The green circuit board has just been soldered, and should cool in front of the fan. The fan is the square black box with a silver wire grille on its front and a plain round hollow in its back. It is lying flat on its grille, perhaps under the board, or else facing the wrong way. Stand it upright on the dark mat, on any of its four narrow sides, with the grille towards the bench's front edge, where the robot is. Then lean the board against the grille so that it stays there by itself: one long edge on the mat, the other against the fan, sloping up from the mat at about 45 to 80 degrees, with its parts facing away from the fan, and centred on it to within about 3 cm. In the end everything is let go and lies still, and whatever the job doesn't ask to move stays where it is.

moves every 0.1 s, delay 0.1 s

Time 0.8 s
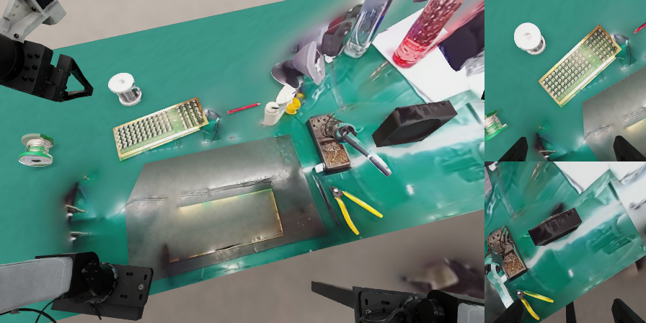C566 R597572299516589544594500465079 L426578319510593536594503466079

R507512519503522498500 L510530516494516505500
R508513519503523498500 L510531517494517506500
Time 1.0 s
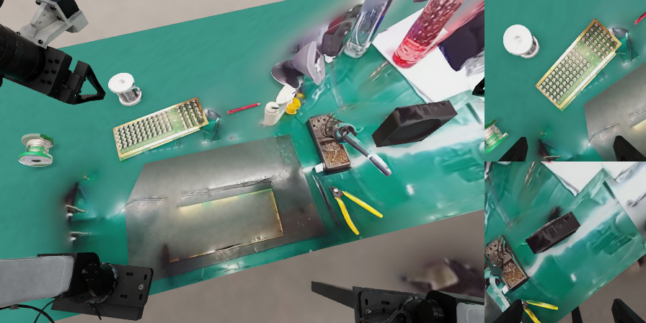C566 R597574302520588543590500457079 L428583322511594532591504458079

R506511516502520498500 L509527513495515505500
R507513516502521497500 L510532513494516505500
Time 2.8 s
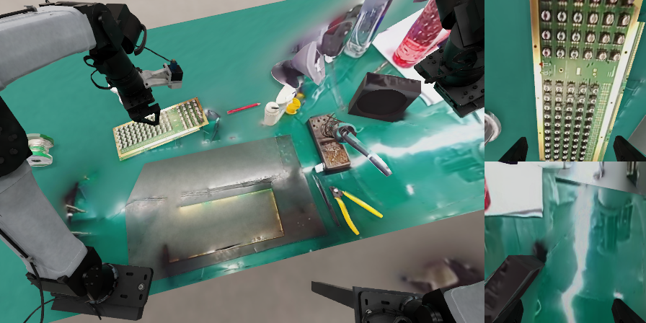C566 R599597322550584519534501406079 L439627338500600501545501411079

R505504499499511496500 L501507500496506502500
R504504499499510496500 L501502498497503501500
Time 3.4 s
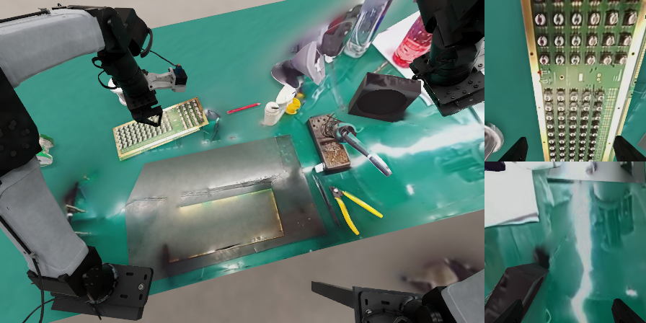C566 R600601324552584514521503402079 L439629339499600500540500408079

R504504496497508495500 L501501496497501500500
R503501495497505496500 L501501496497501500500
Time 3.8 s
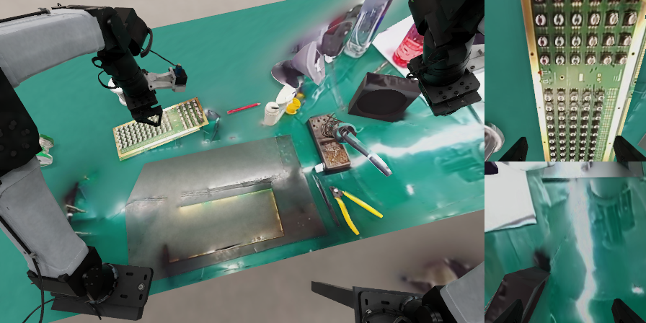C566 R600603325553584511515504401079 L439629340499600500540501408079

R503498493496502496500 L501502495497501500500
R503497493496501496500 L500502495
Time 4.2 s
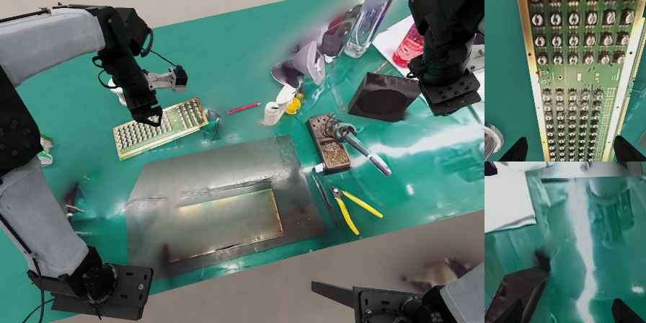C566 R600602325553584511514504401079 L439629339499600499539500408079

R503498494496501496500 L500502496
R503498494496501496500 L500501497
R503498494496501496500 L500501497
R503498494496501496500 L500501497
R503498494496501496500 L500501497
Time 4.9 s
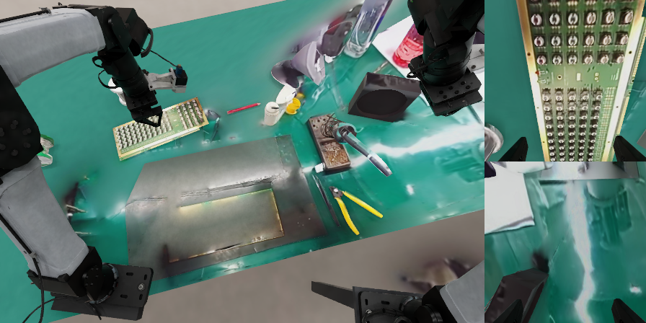C566 R600602325555583510514502401079 L439629339499600499539499408079

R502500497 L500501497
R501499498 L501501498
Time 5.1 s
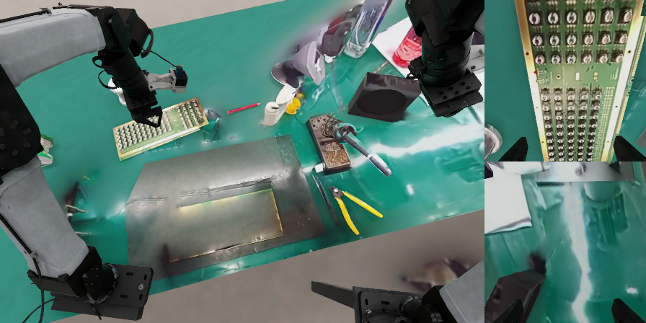C566 R600602324556582508514501401079 L439629339498600498539499408079

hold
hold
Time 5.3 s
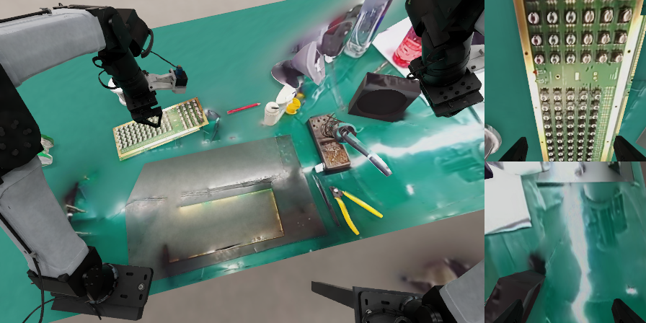C566 R600602324556582508514501401079 L439629339498600498539499408079

R495501505502504504500
R490502512505508509500
R484503518507512513500
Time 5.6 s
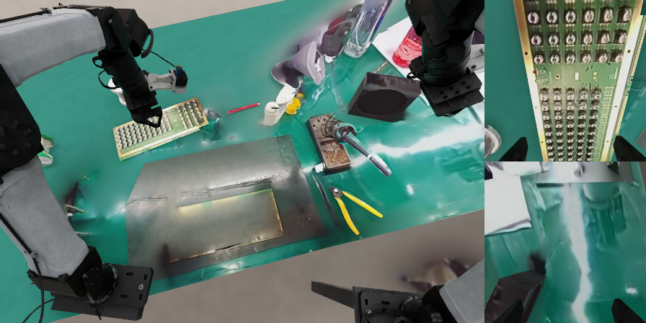C566 R600601325556583508512502401079 L439629339498600498539499408079

R481506518507514516500
R479507516507514518500
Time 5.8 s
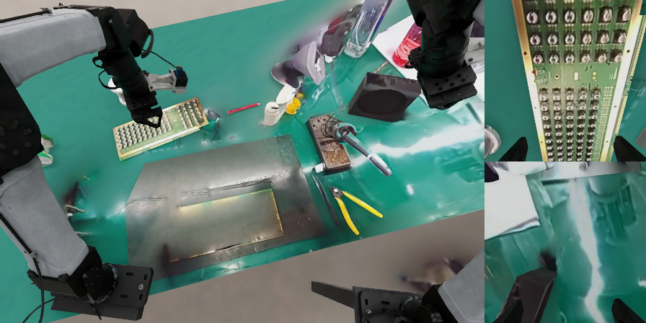C566 R598601329552585510506508400079 L439629338498600498539498408079

R478508514506515519500
R483507507504511515500
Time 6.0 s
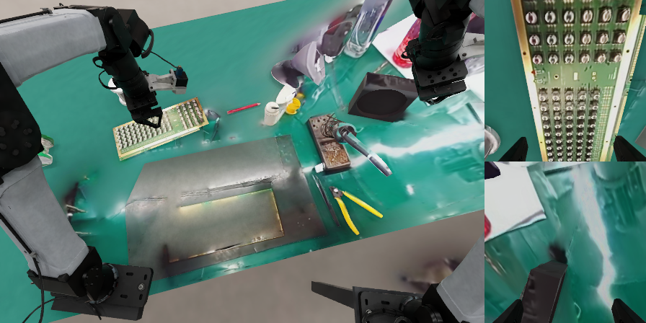C566 R596601333547588510499512401079 L439629338498600498539498408079

R485507506503510514500
R486507505502509514500
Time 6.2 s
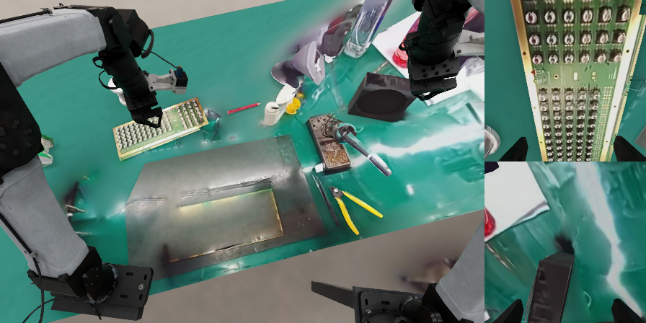C566 R593602335542590511493516401079 L439629338498600497539498408079

R486506508503509514500
R489506505502507511500
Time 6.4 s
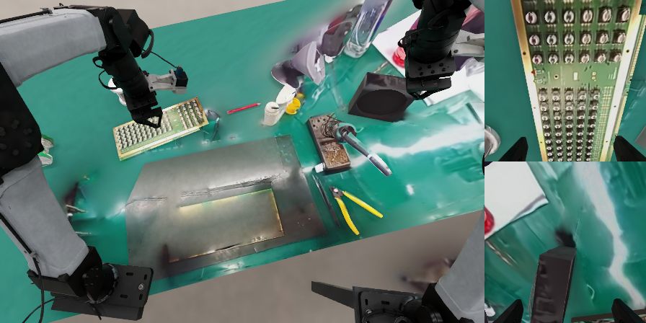C566 R591602336538592512488517402079 L439629338498600497539498408079

R490506503501506510500
R492506503501506509500
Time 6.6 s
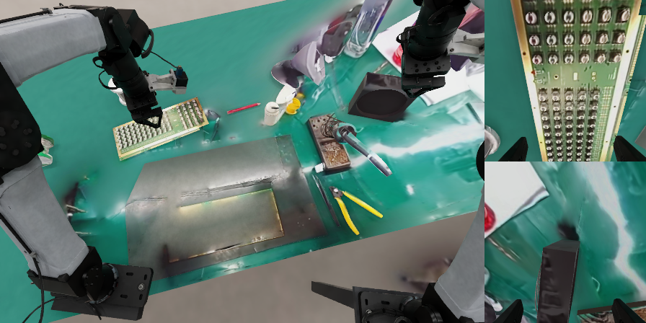C566 R590602337534593512484518403079 L439629338499600497539498408079

R492505506502506509500
R492505506502506509500
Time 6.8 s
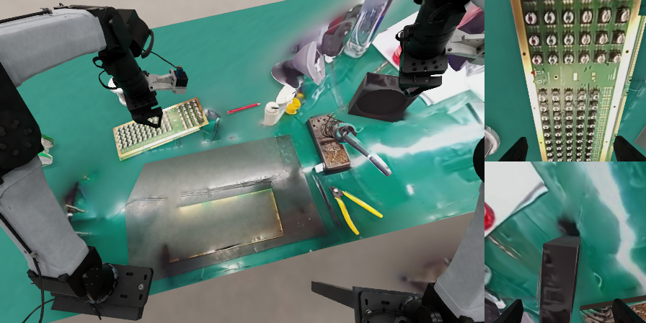C566 R589602338532594512481519404079 L439629338499600497539498408079

R492505506502506509500
R493505504501505508500
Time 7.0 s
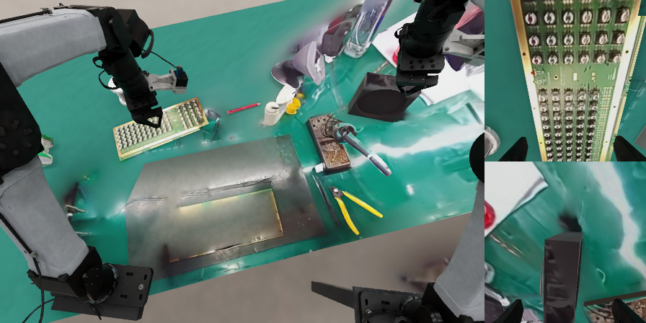C566 R588603340530595513478520404079 L439629338499600497539498408079

R496505502500504507500
R497505500499502505500
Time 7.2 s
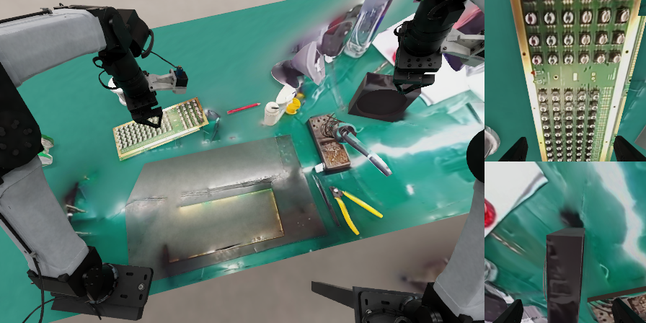C566 R587603340528595514476521405079 L439629338499600497539498408079

R499504499499502504500
R500504499499501504500
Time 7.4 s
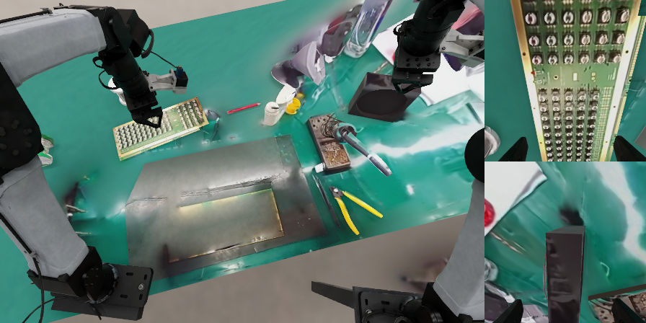C566 R586603341527595514475521405079 L439629338499600497539498408079

R499504499499501504500
R500503499499501504500
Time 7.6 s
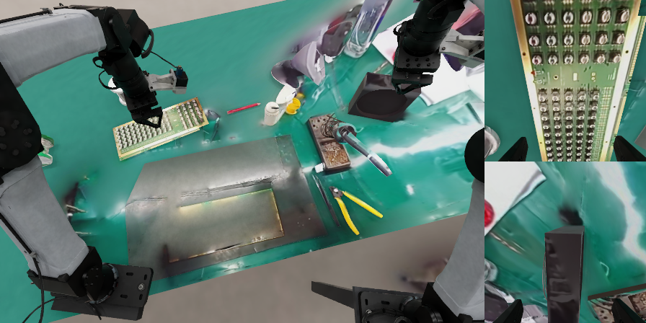C566 R586603341527595513474520406079 L439629338499600497539498408079

R500503499499501503500
R500503499499501503500
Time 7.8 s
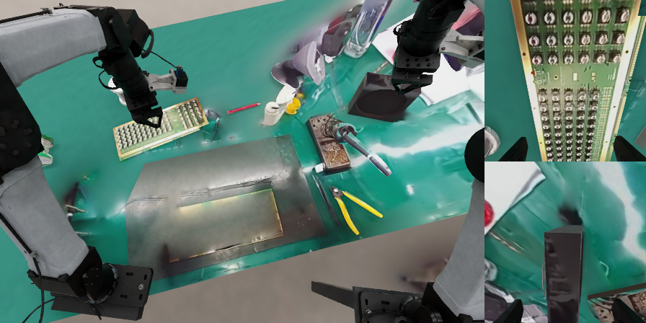C566 R586603340527595513474520406079 L439629338499600497539498408079

R500504500499501503500
R500504500499501503500
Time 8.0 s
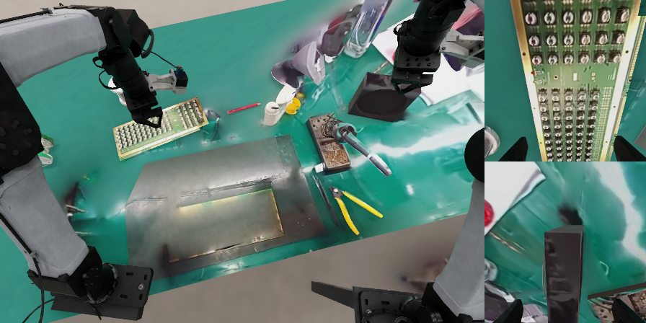C566 R586603340527595513474520406079 L439629338499600497539498408079

R500504500499500503500
R500504499499500503500
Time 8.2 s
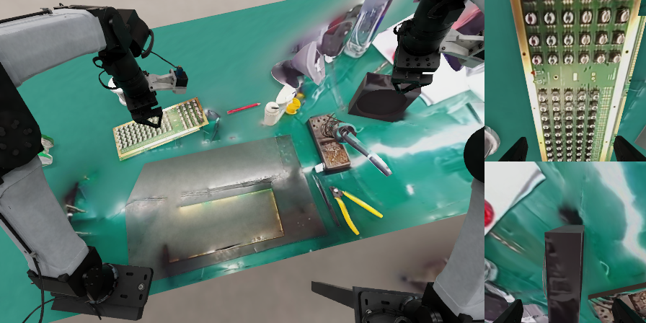C566 R586603341527595513474520406079 L439629338499600497539498408079

R500504499499500503500
R500504499499500503500
R500504499499500503500
R500504499499500503500
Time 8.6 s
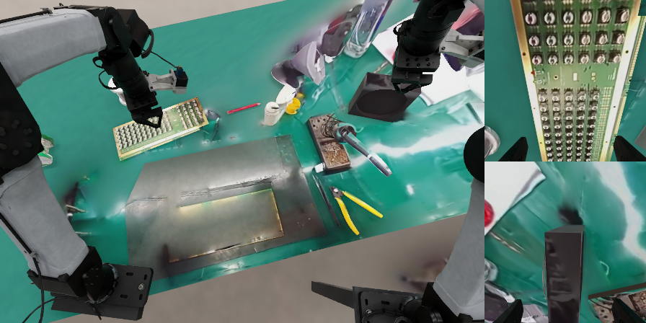C566 R586603341526596513474520406079 L439629338499600497539498408079

R501504499
R501503499
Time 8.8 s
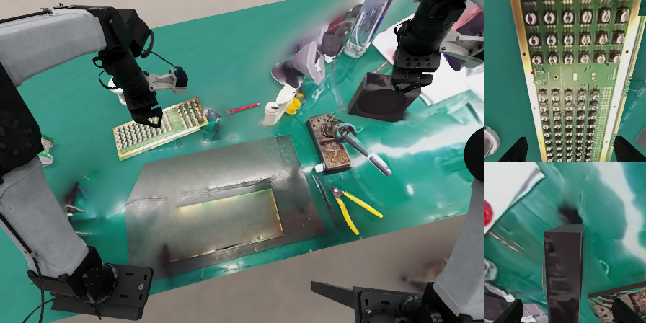C566 R586603341525596513473520406079 L439629338499600497539498408079

R500503499
R499502500
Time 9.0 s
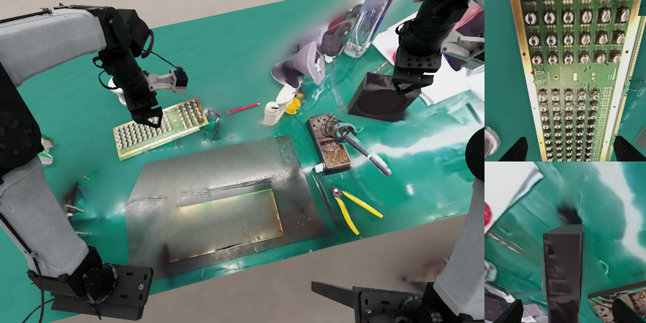C566 R587603340525596513473520406079 L439629338499600497539498408079

R499502500
R499502500
R499502500
R499502500
R499502500
R500508500498500501500 L499511500
R500513500497500501500 L499523500
R500518501496500500500 L499526500
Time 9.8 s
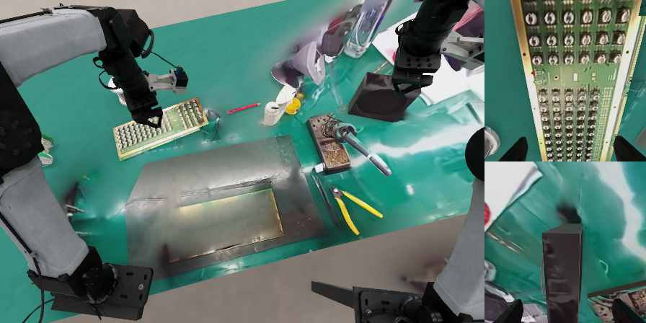C566 R586604340524596512473519406079 L439630338499600498539498408079

R501520501496500500500 L499523500
R501520502496500500500 L500515503
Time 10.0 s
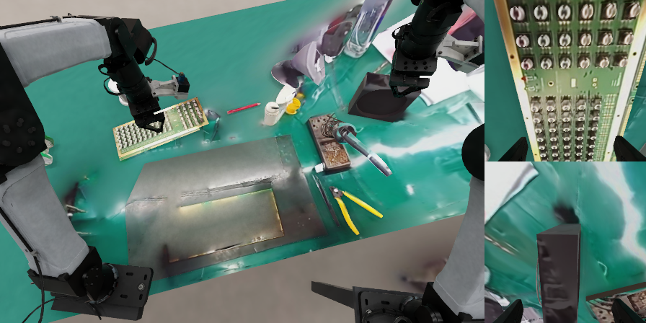C566 R586607340524597510473516405079 L439635337498600496539497408079

R501519503496500500500 L500511504
R502518503496500501500 L499511502
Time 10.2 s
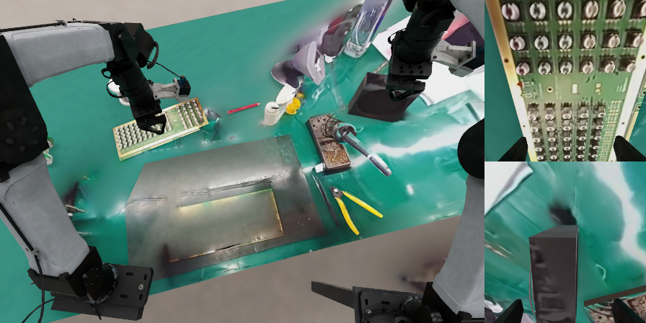C566 R586610340524597507473514405079 L439636338499600496539497408079

R502516504497500501500 L499513500
R502508503 L499514500
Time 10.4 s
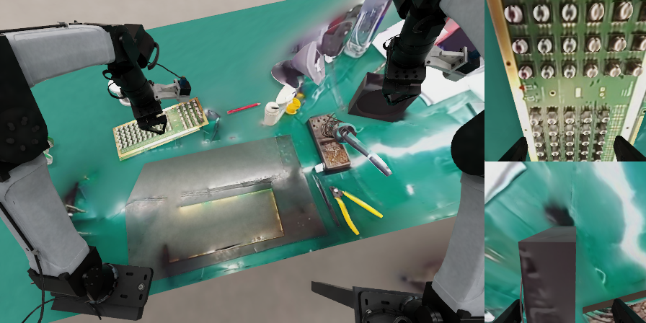C566 R586614340523597504472510404079 L439637338499600497539498408079

R501500503 L499514500
R501496503501499500460 L499510501500499500460
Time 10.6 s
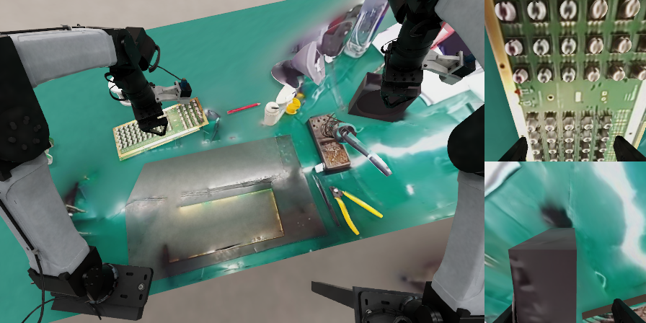C566 R587616340523597502472509404079 L439639338499600497539498408079

R501496503502499500460 L499508500500499500460
R500497502501499500460 L499508497499499500460
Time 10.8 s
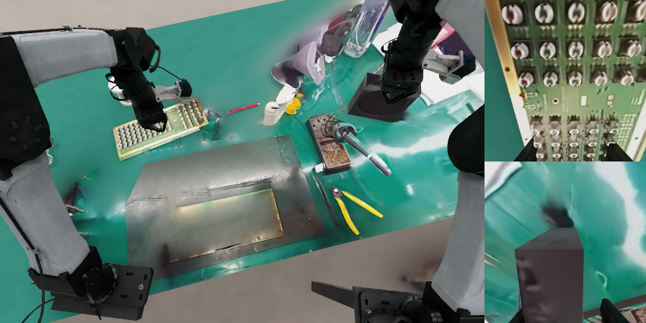C566 R587616341523597503472510404049 L439639339499600498539499408057

R500499500500499500461 L499508498499500500460
R500499499499499500463 L499508498499499500460
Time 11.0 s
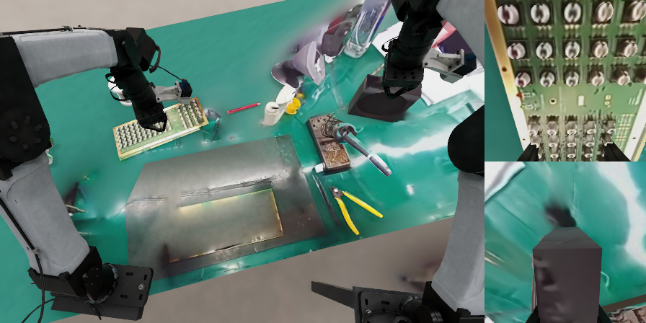C566 R587615341523597504472510405039 L439639339499600498539499408055

R500499499499499500463 L499508498499500500460
R500499499500499500463 L499508498
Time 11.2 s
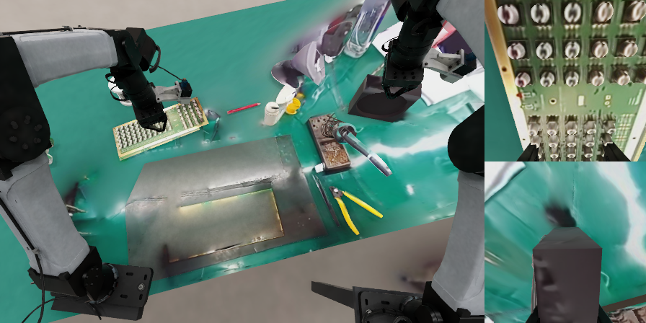C566 R587615341523597504472510405039 L439639339499600498539499408055

R501490500501499499490 L499495499500500500490
R502481500503499499490 L500484499
R502474500504498498490 L508477489505500501490
R503466499506496497490 L515471480509501503490
